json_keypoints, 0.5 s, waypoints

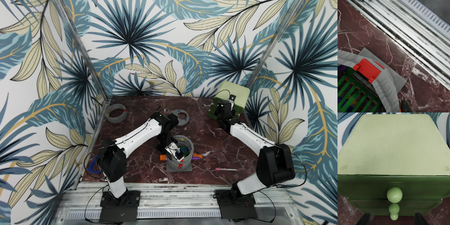R 455 -312 215, 78 -46 -42, -51 -86 -1, 46. L 169 38 168, -41 -30 -86, -64 77 3, 15. Camera -99 68 890, 61 -2 -79, -1 -100 2
{"right": {"points": [361.6, -256.9, 265.8, 472.3, -283.1, 215.1, 438.6, -340.4, 214.7]}, "left": {"points": [218.5, 74.6, 271.0, 158.2, 51.5, 168.4, 180.2, 25.0, 167.2]}}

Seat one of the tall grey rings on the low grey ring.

{"right": {"points": [361.2, -257.0, 265.1, 471.8, -282.8, 213.7, 437.6, -341.0, 213.7]}, "left": {"points": [217.5, 71.4, 262.0, 163.0, 43.1, 158.4, 175.9, 27.9, 157.7]}}
